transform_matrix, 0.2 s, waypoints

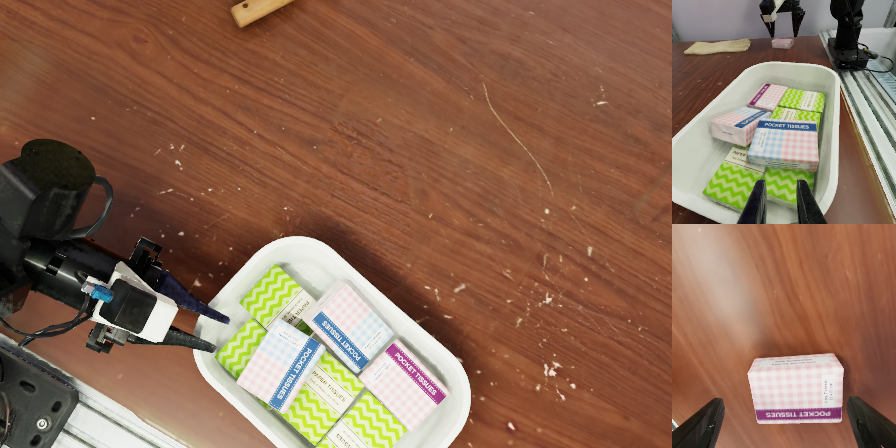R 193 -411 48, -1 13 -99, 94 -35 -5, 87. L 147 118 79, 8 -95 -31, -100 -6 -6, 20. Camera 161 -7 774, 18 10 -98, 49 -87 0
right matrix: 0.351 0.936 -0.009 0.193 0.929 -0.347 0.128 -0.411 0.117 -0.053 -0.992 0.048; gripper: 0.087
left matrix: -0.037 -0.996 0.077 0.147 -0.309 -0.062 -0.949 0.118 0.950 -0.059 -0.306 0.079; gripper: 0.020

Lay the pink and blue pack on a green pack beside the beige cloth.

right matrix: 0.532 0.847 0.009 0.196 0.842 -0.529 0.108 -0.375 0.096 -0.050 -0.994 0.088
left matrix: 0.019 -0.995 0.100 0.144 -0.368 -0.100 -0.924 0.123 0.930 -0.019 -0.368 0.065
